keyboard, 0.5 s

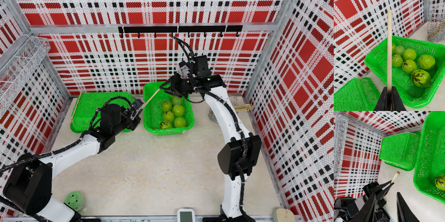R -14 560 588, -80 47 36, 56 80 21, 30. L -129 663 555, 50 30 81, 72 36 -59, 6. Camera 903, -1 77 64, 100 1 0

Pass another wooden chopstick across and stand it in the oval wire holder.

R> a1 r1 w1 L> r1 x6
